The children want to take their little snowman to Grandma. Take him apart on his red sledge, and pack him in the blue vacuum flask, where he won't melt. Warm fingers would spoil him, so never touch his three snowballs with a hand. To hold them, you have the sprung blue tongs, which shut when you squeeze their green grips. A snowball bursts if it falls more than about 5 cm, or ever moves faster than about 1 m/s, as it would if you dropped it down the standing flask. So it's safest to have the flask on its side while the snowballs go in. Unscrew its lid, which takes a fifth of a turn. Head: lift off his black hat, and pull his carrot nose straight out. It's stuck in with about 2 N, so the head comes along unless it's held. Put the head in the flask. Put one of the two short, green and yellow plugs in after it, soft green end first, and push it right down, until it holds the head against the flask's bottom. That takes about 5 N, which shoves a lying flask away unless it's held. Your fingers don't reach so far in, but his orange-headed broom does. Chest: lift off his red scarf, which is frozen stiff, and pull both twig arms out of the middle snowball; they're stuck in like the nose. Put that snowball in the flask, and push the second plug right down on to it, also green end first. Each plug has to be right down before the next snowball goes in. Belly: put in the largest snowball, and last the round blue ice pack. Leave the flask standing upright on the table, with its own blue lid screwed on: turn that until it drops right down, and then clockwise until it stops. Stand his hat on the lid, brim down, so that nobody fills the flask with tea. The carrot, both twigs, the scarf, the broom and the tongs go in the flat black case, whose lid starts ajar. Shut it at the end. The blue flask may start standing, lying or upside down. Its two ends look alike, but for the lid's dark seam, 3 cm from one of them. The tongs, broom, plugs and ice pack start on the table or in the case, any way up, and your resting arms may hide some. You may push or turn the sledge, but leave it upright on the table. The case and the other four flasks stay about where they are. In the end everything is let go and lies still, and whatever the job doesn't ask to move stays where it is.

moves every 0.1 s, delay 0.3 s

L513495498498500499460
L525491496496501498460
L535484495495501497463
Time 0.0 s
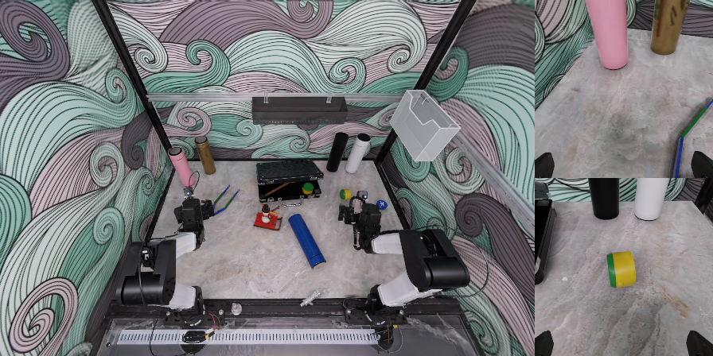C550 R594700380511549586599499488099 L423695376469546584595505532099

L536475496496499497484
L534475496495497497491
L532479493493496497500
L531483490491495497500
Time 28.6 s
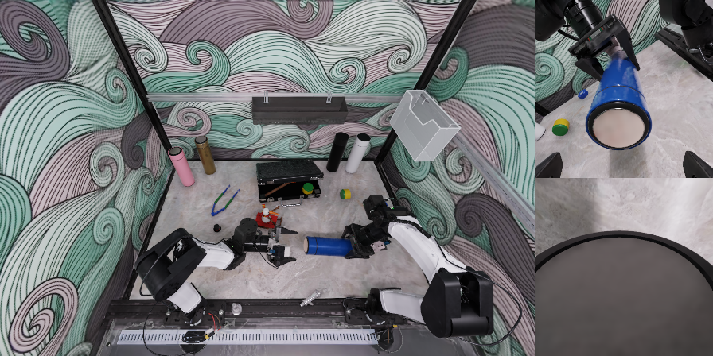C550 R572695327453588495500494400065 L526685327598520499488555418087

L504500505
L504501505
L504501505
L504501505
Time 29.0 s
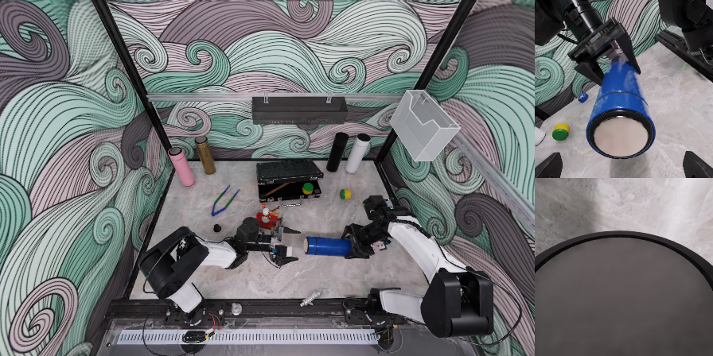C550 R572695327453588495500494400065 L528684327598519499488556418087

L503501504
L501502502
L500503501
L500502501
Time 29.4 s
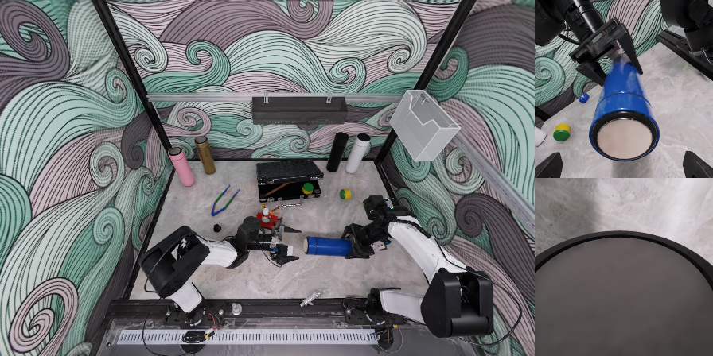C550 R572695327453588495500494400065 L529684328598519499488557418087

hold
hold
hold
hold
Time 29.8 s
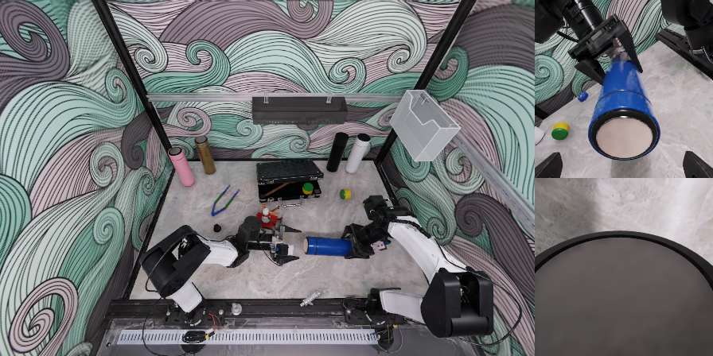C550 R572695327453588495500494400065 L529685328598520499488556418087

L509502500500500499500
L516505500500500498500
L516504500
L515499501502499497500
L513493503503499496500
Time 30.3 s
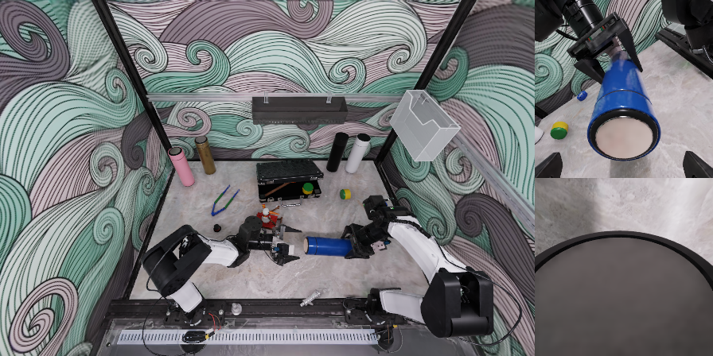C550 R572695327453588495500494400065 L531686328598521498487554417087

L514493503503499496500
L511495502502499497500
L509496501502499497500
L509496501502499497500
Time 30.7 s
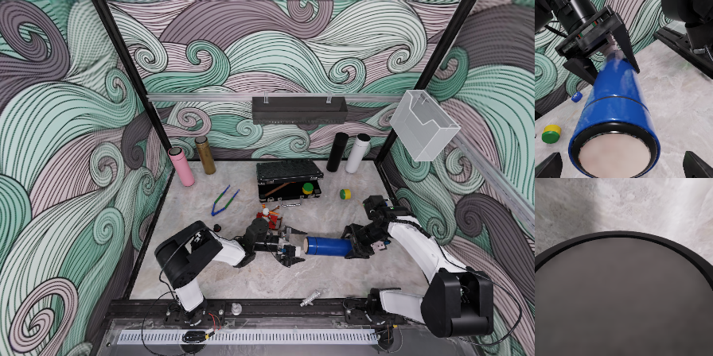C550 R572695327453588495500494400065 L535688328598520498487554417087

L509496502502499497500
L510496501
L507495501
L505495501
